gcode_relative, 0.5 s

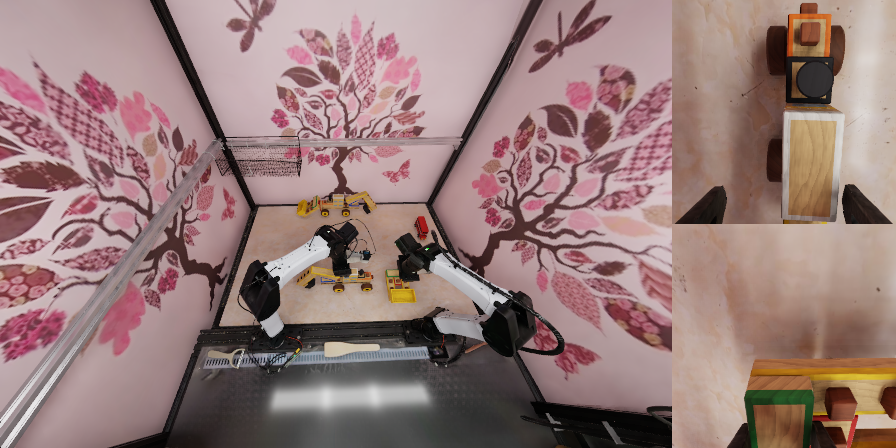R 211 -223 110, 22 0 -98, -98 2 -22, 31. L 227 23 149, 6 -28 -96, -100 -1 -5, 65. Camera -140 80 871, 64 -3 -77, -4 -100 0

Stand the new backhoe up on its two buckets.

T1 G91 G1 X0.4 Y-0.1 Z0.1 A0.1 B-0.1 C0.3 S0.0
T2 G91 G1 X0.0 Y-0.2 Z0.1 A-0.1 B0.0 C0.3 S64.5
